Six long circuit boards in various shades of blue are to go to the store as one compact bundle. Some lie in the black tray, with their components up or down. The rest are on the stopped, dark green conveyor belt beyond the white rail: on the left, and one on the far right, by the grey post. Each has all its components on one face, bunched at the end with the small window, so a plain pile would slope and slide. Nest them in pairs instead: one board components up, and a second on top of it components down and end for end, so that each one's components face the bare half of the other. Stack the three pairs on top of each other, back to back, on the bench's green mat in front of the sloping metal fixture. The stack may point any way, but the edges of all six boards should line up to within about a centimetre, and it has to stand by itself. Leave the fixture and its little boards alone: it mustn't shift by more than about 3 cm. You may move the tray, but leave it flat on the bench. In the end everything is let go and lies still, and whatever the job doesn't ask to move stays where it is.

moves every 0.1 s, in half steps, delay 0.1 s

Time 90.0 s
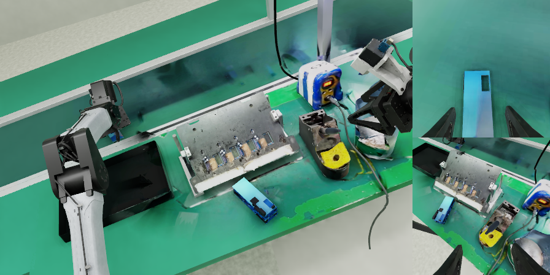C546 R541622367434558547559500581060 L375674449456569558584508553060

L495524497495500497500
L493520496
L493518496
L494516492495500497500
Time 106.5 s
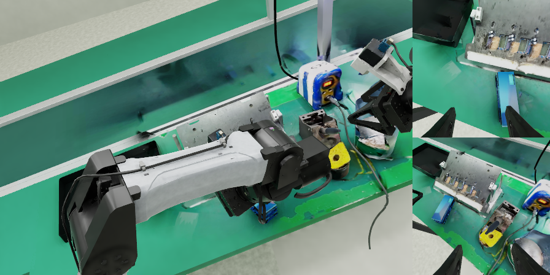C546 R541622367434558547559500581060 L477643350456575550581508558060

hold
hold
hold
hold
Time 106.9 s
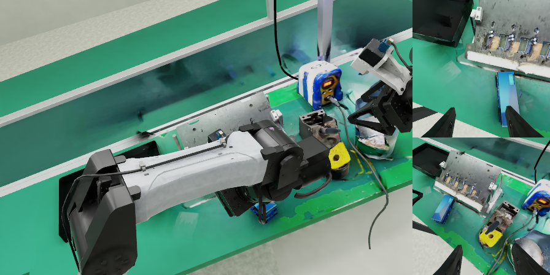C546 R541622367434558547559500581060 L477643350456575550581508558060

hold
hold
hold
hold
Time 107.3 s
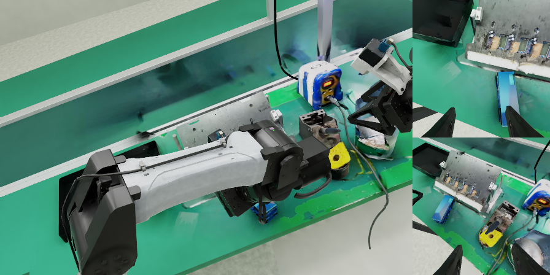C546 R541622367434558547559500581060 L477643350456575550581508558060

hold
hold
hold
hold
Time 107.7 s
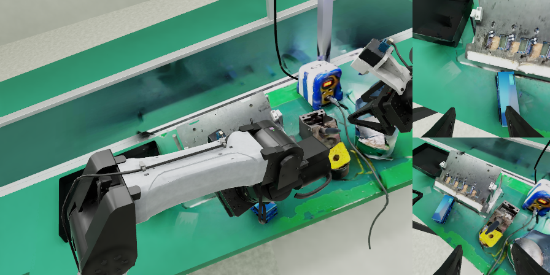C546 R541622367434558547559500581060 L477643350456575550581508558060

done
